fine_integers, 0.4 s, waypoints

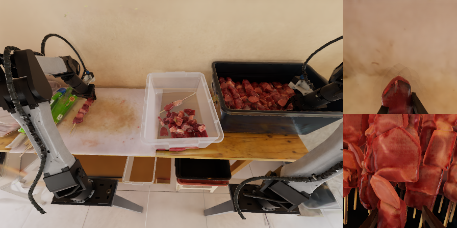R 333 -515 106, 34 8 -94, 14 -99 -3, 53. L 452 462 36, 25 0 -97, -1 -100 0, 25. Camera -75 -7 562, 62 3 -78, 4 -100 -1
33348,-51509,10606,-30324,-2057,-5392,5269,45209,46210,3581,-31149,85,-4037,2476

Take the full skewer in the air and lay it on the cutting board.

33374,-51188,10615,-30522,-2045,-5459,5240,44840,46211,2302,-31178,175,-3921,0
